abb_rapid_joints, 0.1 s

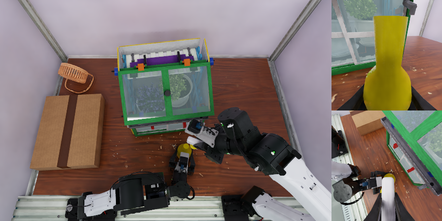R joints 37 63 68 -59 -18 -22, 186 -93 244, 25 59 -77, 91 -41 -1, 19. L joints -81 134 44 82 -68 -8, 210 -66 40, 97 -24 -7, -24 -97 1, 57. Camera 9 11 875, 42 0 -91, -2 -100 -1
T_ROB_R: MoveAbsJ [37.1,62.7,67.7,-58.8,-18.2,-21.7], vmax, fine, tool0;
T_ROB_R: g_MoveTo 18.6;
T_ROB_L: MoveAbsJ [-81.1,133.8,43.7,81.5,-68.0,-8.2], vmax, fine, tool0;
T_ROB_L: g_MoveTo 57.2;

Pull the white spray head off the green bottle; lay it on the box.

T_ROB_R: MoveAbsJ [37.7,60.4,73.0,-65.5,-17.4,-20.8], vmax, fine, tool0;
T_ROB_R: g_MoveTo 0.0;
T_ROB_L: MoveAbsJ [-79.3,133.9,48.1,76.8,-64.4,-6.1], vmax, fine, tool0;
T_ROB_L: g_MoveTo 17.2;
